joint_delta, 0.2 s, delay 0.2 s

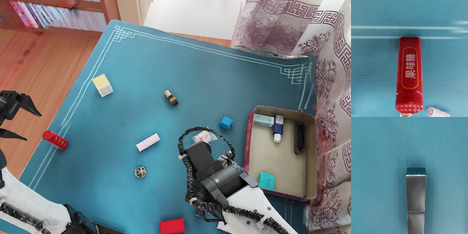R joints 47 89 55 -54 0 57, 177 -38 59, 2 3 -100, -16 -99 -3, 49. L joints 55 113 97 -92 13 -34, 203 456 132, 1 -37 -93, 100 2 1, 67. Camera 94 18 699, 40 13 -91, 30 -95 0

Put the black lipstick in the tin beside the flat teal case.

R500535467566497500499 L500500500500500500501
